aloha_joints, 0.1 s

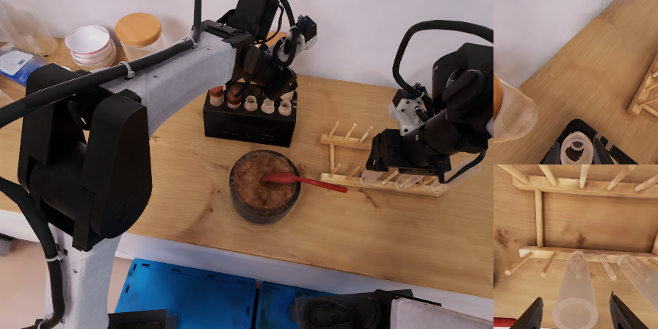R joints -16 81 62 -61 -2 -8, 263 -297 118, 18 -1 -98, -13 -99 -1, 59. L joints -32 130 110 -27 23 22, 474 -138 127, 33 -65 -68, -89 -46 1, 27. Camera 52 0 556, 46 -7 -89, -7 -100 4
[-0.550, 2.268, 1.916, -0.478, 0.400, 0.378, 0.29, -0.280, 1.419, 1.074, -1.056, -0.035, -0.143, 0.64]

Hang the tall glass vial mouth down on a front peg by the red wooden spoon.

[-0.551, 2.218, 1.996, -0.542, 0.397, 0.380, 0.22, -0.288, 1.411, 1.256, -1.170, -0.056, -0.129, 0.65]
